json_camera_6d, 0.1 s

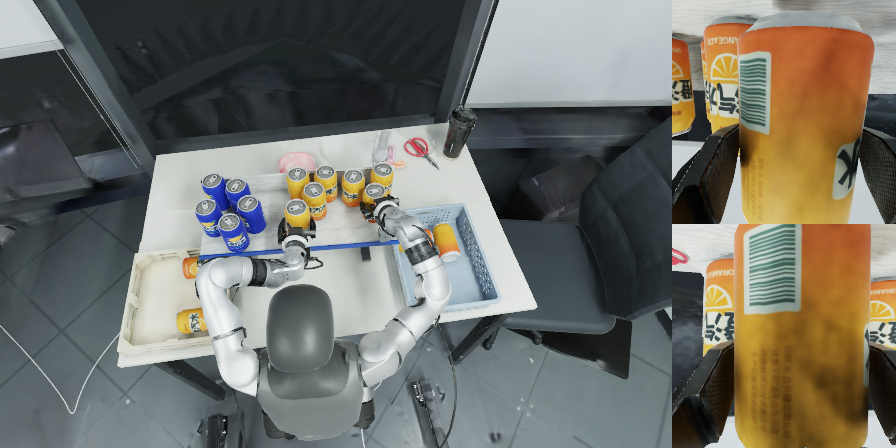R 106 -66 1058, -23 -38 90, -96 26 -14, 66. L -104 -10 1027, -2 -64 77, -100 2 -1, 66. Camera 1070, -2 -55 -84
{"right": {"position": [0.106, -0.066, 1.058], "rotation": [0.184, 0.889, 0.419, -0.955, 0.262, -0.136], "gripper": 0.066}, "left": {"position": [-0.104, -0.010, 1.027], "rotation": [0.008, 0.770, 0.638, -1.000, 0.017, -0.007], "gripper": 0.066}}

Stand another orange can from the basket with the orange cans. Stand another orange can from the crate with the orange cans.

{"right": {"position": [0.105, -0.077, 1.050], "rotation": [0.158, 0.876, 0.456, -0.958, 0.248, -0.144], "gripper": 0.040}, "left": {"position": [-0.099, -0.017, 1.019], "rotation": [0.022, 0.749, 0.662, -1.000, 0.018, 0.013], "gripper": 0.040}}
